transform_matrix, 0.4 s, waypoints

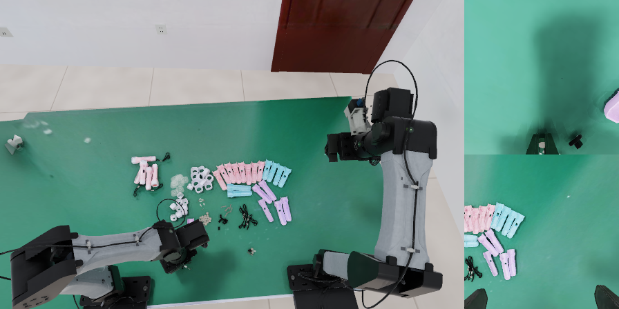R 270 -354 315, 45 1 -89, -1 -100 -2, 92. L 77 118 13, 0 0 -100, 50 -86 0, 6. Camera -85 -31 900, 52 -3 -85, -7 -100 0
right matrix: 0.891 -0.010 0.454 0.270 -0.019 -1.000 0.015 -0.354 0.453 -0.022 -0.891 0.315; gripper: 0.092
left matrix: 0.865 0.502 -0.004 0.077 0.502 -0.865 -0.002 0.118 -0.004 0.000 -1.000 0.013; gripper: 0.006

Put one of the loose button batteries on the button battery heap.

right matrix: 0.891 -0.010 0.454 0.270 -0.019 -1.000 0.015 -0.354 0.454 -0.022 -0.891 0.315
left matrix: 0.881 0.472 0.021 0.080 0.473 -0.879 -0.060 0.113 -0.010 0.062 -0.998 0.026; gripper: 0.003
